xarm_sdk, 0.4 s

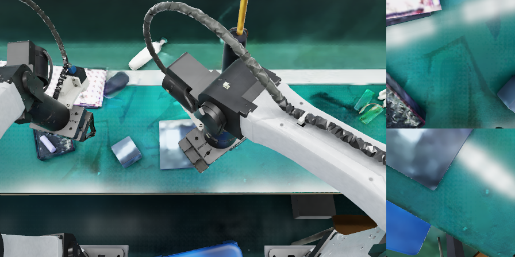R 217 -40 146, 12 1 -99, 60 -79 7, 89. L 279 260 77, 14 -14 -98, -27 -96 9, 65. Camera 3 -2 720, 40 1 -92, 0 -100 -1
right.set_servo_cartesian([216.8, -40.3, 145.9, 176.1, -5.9, 37.6])
right.set_gripper_position(815)
left.set_servo_cartesian([279.3, 259.9, 77.0, 174.5, -9.7, -14.7])
left.set_gripper_position(589)

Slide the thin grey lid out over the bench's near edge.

right.set_servo_cartesian([248.6, 7.4, 123.1, 178.0, -2.8, 45.6])
right.set_gripper_position(762)
left.set_servo_cartesian([285.5, 290.4, 85.5, 176.2, -6.2, -2.2])
left.set_gripper_position(534)
